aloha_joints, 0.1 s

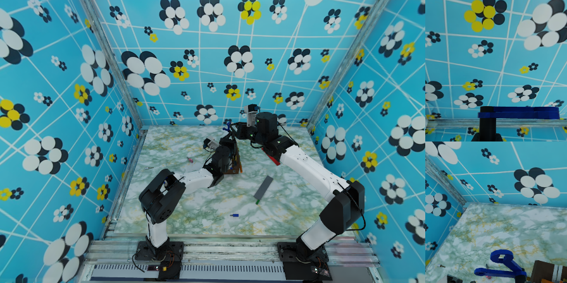R joints 31 95 88 -14 -8 24, 440 -22 328, 73 59 -33, 43 -78 -45, 34. L joints -45 105 63 46 -28 -92, 444 -10 267, 96 -27 5, -3 8 100, 11. Camera -118 69 883, 64 1 -77, 1 -100 -1
[-0.779, 1.840, 1.106, 0.804, -0.494, -1.603, 0.12, 0.542, 1.662, 1.543, -0.237, -0.143, 0.427, 0.37]

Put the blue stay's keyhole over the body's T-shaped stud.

[-0.777, 1.833, 1.097, 0.813, -0.493, -1.605, 0.00, 0.540, 1.668, 1.551, -0.247, -0.147, 0.424, 0.38]
